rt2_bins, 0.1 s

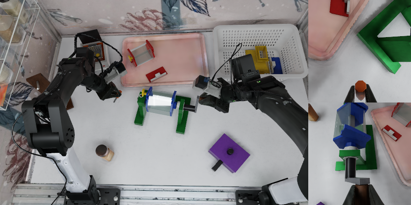R 322 -97 161, 16 68 -72, 98 -22 0, 19. L 389 232 88, 4 -49 -87, -79 -55 27, 14. Camera -11 7 905, 40 8 -91, 2 -100 -8

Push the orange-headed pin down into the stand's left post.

0 128 128 128 128 128 128 230 127 123 135 117 120 123 255
